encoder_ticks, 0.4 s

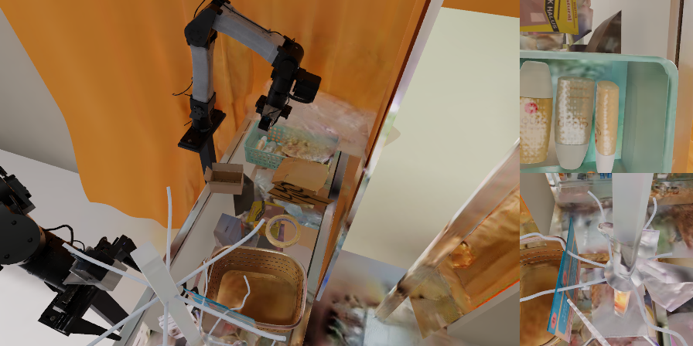R joints -17 52 65 -48 -16 -11, 278 -349 311, 83 3 -55, 3 -100 -1, 95. L joints 4 97 73 -79 13 92, 250 290 110, -20 -23 -95, -98 -4 21, 6. Camera 519 -435 820, -24 60 -77, 93 37 0
1850,2636,2782,1504,1866,1928,95,2096,3154,2879,1152,2195,3090,6

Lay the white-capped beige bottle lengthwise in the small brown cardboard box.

1850,2636,2782,1504,1866,1928,95,2137,3189,2921,1115,2181,3160,6
